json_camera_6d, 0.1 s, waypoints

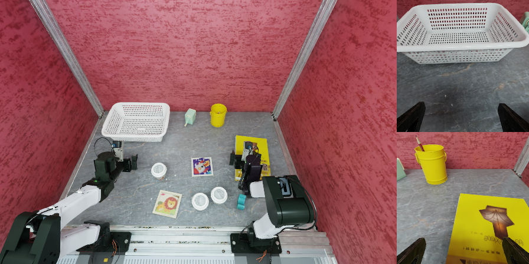R 226 104 925, 3 -52 85, 100 1 -3, 93. L -345 113 876, 4 -38 92, 100 6 -1, 93. Camera 866, 1 -63 -78
{"right": {"position": [0.226, 0.104, 0.925], "rotation": [-0.006, -0.854, -0.521, 0.999, 0.012, -0.031], "gripper": 0.093}, "left": {"position": [-0.345, 0.113, 0.876], "rotation": [0.054, -0.922, -0.384, 0.998, 0.064, -0.012], "gripper": 0.093}}

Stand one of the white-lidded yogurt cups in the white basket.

{"right": {"position": [0.226, 0.104, 0.925], "rotation": [-0.006, -0.854, -0.521, 0.999, 0.012, -0.031], "gripper": 0.093}, "left": {"position": [-0.292, 0.131, 0.854], "rotation": [0.195, -0.945, -0.263, 0.964, 0.234, -0.123], "gripper": 0.093}}
